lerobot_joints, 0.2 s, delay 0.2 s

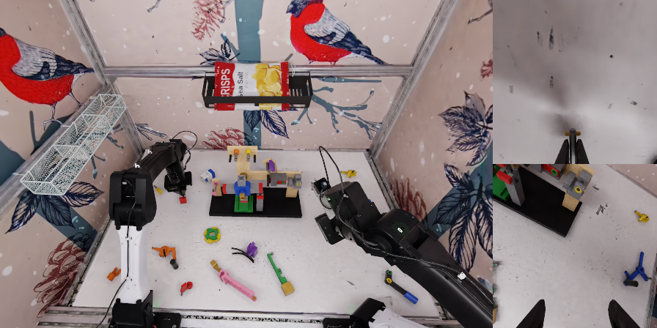R joints 37 55 64 -63 21 1, 227 -211 238, 65 5 -76, 38 -88 27, 53. L joints -2 132 112 -68 0 -14, 453 288 37, 3 0 -100, 22 -98 1, 5. Camera -120 -6 802, 70 4 -72, 3 -100 -2
{"right_j1.pos": 37.2, "right_j2.pos": 55.2, "right_j3.pos": 64.2, "right_j4.pos": -63.0, "right_j5.pos": 21.3, "right_j6.pos": 0.9, "right_grip.pos": 58, "left_j1.pos": -2.1, "left_j2.pos": 131.9, "left_j3.pos": 111.7, "left_j4.pos": -67.7, "left_j5.pos": 0.1, "left_j6.pos": -14.5, "left_grip.pos": 5}

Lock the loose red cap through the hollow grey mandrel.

{"right_j1.pos": 74.5, "right_j2.pos": 58.5, "right_j3.pos": 70.2, "right_j4.pos": -67.3, "right_j5.pos": 49.4, "right_j6.pos": -10.2, "right_grip.pos": 51, "left_j1.pos": -15.4, "left_j2.pos": 110.8, "left_j3.pos": 95.5, "left_j4.pos": -66.7, "left_j5.pos": 2.8, "left_j6.pos": -16.3, "left_grip.pos": 0}
